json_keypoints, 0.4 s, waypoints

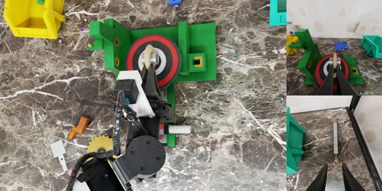R 478 -442 60, 68 -10 -73, -16 -99 -1, 36. L 383 -6 113, 97 2 -26, 2 -100 0, 8. Camera 299 -189 692, 7 32 -95, 3 -95 -32
{"right": {"points": [396.3, -429.4, 147.5, 482.4, -414.3, 60.7, 473.6, -469.1, 60.2]}, "left": {"points": [267.4, -7.7, 143.4, 383.6, -19.6, 112.9, 383.1, 7.9, 112.7]}}

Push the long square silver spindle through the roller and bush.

{"right": {"points": [405.3, -434.4, 134.4, 493.4, -419.6, 49.5, 484.9, -475.4, 49.6]}, "left": {"points": [267.4, -7.7, 143.5, 383.6, -15.8, 112.9, 383.2, 4.2, 112.8]}}
